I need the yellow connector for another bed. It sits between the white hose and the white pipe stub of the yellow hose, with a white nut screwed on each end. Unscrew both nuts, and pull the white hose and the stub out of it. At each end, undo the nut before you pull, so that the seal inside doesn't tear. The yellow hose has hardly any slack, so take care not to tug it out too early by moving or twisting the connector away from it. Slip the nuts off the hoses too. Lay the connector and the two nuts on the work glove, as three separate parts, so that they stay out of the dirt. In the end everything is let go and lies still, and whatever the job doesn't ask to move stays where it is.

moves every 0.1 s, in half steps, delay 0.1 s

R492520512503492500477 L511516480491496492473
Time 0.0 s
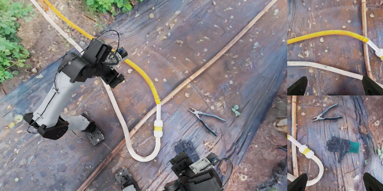C573 R545674234538587530561501421092 L472676330536589528563499422092

R482540524508484500477 L522532463481492482473
R473556537513474498490 L530538446475490474488
R461554546517466497500 L534528436475490468500
R460548548517466497500 L532520437475490468500
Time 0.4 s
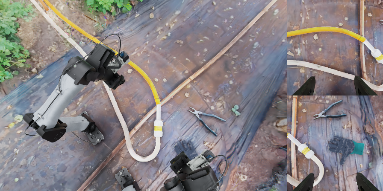C573 R544685238535587535567504426070 L475684325540589521567487427065

R459550549518464498500 L532522437472488468500
R459554552520464500500 L534526438472488468500
R459554552520464500500 L531526438471490470500
R457554553520462500500 L531524438471490470500
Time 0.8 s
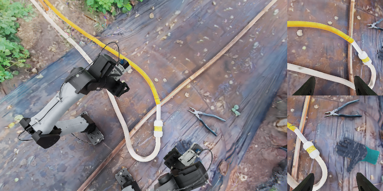C573 R539696244528584546577509437070 L480691317551585514568470434065

R456554552521462498500 L532524437471490470500
R455552551520462497500 L531524436470490471500
R455552551520462497500 L530524437470488471500
R456552552521462498500 L530526440468488470500
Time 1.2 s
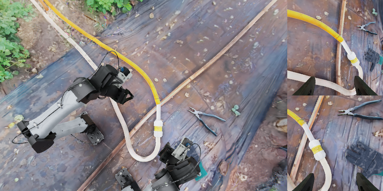C573 R534707251521579557586513451070 L485697309562578508566453442065

R456552549520462500500 L527526440468488472500
R453554549518462501500 L525528439467490474500
R455556551518462501500 L525528439467490474500
R454560548517462502500 L524528440465488475500
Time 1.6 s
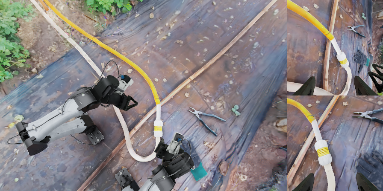C573 R529718258512574567593515467070 L490703301573569502561437452065

R453562546518462504500 L524530440465488475500
R454558545517464502500 L523528444467488477500
R456552541516466504500 L517526453470488482500
R461538532513472504500 L512520467476488488500
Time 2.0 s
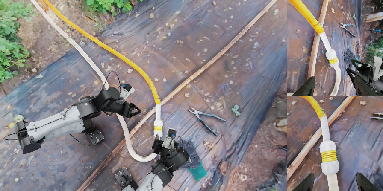C573 R525728264502569572597516482070 L494708293580559497554424463065

R472518520510480504500 L511516474480488489500
R479502513509486503500 L511512477484490488500
R486494509508490500500 L511512480486492489500
R487494507506492500500 L507510484487492490500
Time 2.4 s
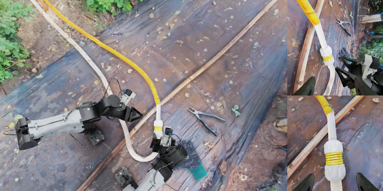C573 R522732266496567574598518489070 L497713287585553494550417474065

R487494507506492500500 L507508487488492492500
R490492507506494500500 L507504487491494492500
R492494506506494500500 L507502490494494492500
R494496503 L505502489494496492500
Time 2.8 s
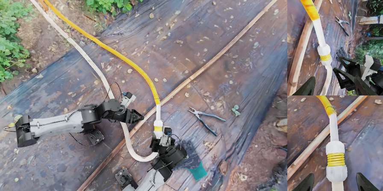C573 R521732267494566575598519491070 L498715285587549493547414480065

R497498503 L505502491496496493500
L503498494497496494500
L501496499
L503492500
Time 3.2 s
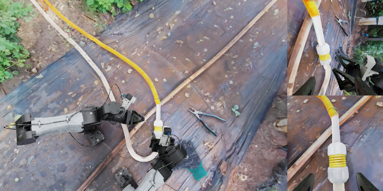C573 R521731267493565576598519493070 L498716284587548494547413483065

L503490500
L501490499
L501490499
L501492499
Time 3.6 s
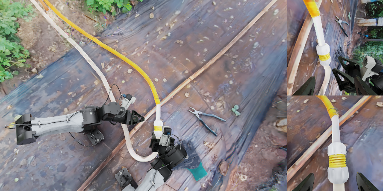C573 R521731267493565576598519493070 L498716284588547494546413483065

L500496500
hold
hold
hold
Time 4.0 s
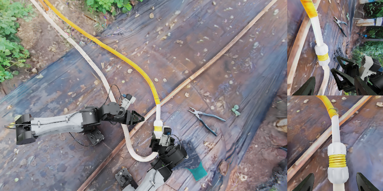C573 R521731267493565576598519493070 L499715283588546494545412483065

hold
R499530501499498499500 L506504497
R497560503497494500500 L511508494497498497500
R493558499496494504500 L510510496
R490552496496496504500 L510518496494496503500
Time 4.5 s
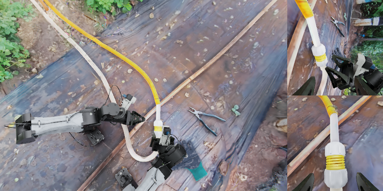C573 R521739267492566575598519494070 L500714283590543494542411482065

R494542503 L513520495494496500500
R494542503 L514520494494496500500
R491540497 L511524494493494502500
R493524496 L511518494493494502500
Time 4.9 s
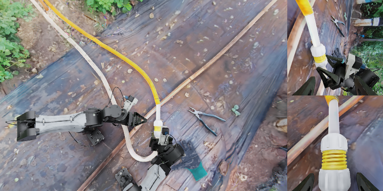C573 R520745268491565575598518496070 L502717281591542494541410484065

R494512497 L513518495493494502500
R496506499 L511518497493494502500
R497504500 L510518496493494502500
R499502499499500501493 L508518497496494502500
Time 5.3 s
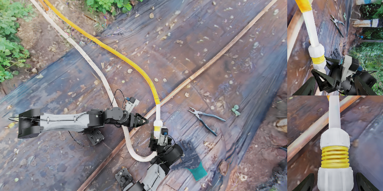C573 R520746268491565575598518496070 L504718280591540495540409487065

R499502499499500501493 L508516497496496502500
R500502500499500501493 L508516497496496502500
L508516497496496502500
R501500501499500501472 L508516497494496503500
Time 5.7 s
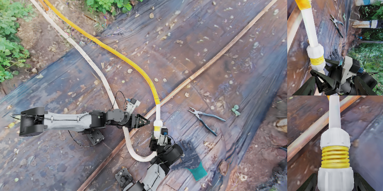C573 R519746268491565575598518496061 L506719280592539496538408489065

R504496501500500500473 L507516498494496503500
R506494503500500500487 L507514498
R504494501500500500487 L506514497
R502484504500500517487 L506514497497496503500
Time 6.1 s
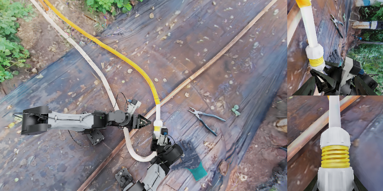C573 R519747268491566575598518496047 L507721279592539496538408491065

R500474506502498532490 L506512497
R499450513507498545490 L504514498496496502500
R500430520511498546490 L503514500
R506432522515498531490 L503512500
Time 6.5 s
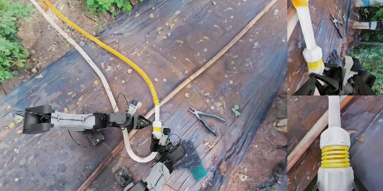C573 R517745266476567570592540494047 L508721279593538497537408492065

R511428529519498526490 L501510499
R509424531520498525490 L504508498
R511422532522500526490 L504508498
R512422534523500522490 L503508500
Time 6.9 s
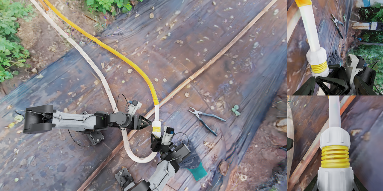C573 R516740266467564570585552493047 L509722278592538497538408492065

R512432531523500516490 L501506499
R512434531523498519490 L501506499
R511434529523498525490 L503506497
R512432531525500529490 L504508498497498500500
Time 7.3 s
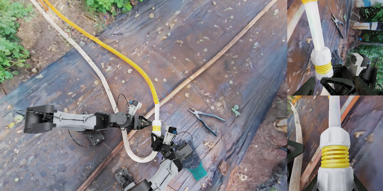C573 R516737267461560569579561492047 L509722278592538497538408492065

R512434531526500525490 L503506500
R511438529528498532490 L501508499
R512442528528498540490 L501508499
R513444529531500546490 L504508498
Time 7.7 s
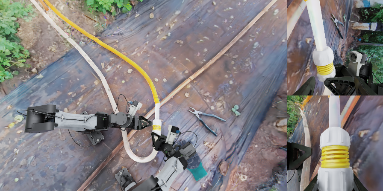C573 R515735267453554570568572491047 L509723278593537497537407493065

R516446529531502546490 L503508500
R518446528532502545490 L503508497
R520450528534504543490 L503506497
R522454529533506540490 L501506499497498500500
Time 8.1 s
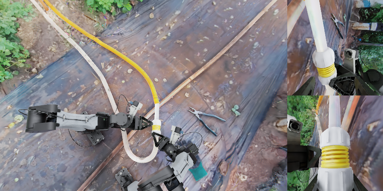C573 R514733267437534570538592490047 L510723278593537497537407493065

R526460531535508536490 L503506500
R529466530533510515490 L501508499
R530478529532512492490 L500508500
R525482523525512488490
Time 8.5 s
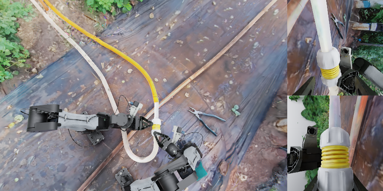C573 R514730268432516571520598496047 L510724278593537498537407494065

R522484521517510494490
R522484521514510497490
R522484521513510498490
R519486518513510498490
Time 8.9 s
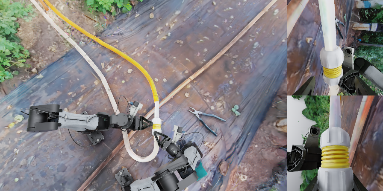C573 R515729269432515572521598499047 L510724278593537498537407495065

R516488515510508498490
R514492511507508498490
R512494508506506500490
R509494505
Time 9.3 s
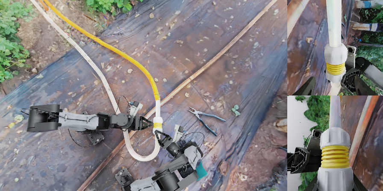C573 R516728270434513574522598502047 L510724278593537498537407495065

R507496504
R504498501
hold
hold
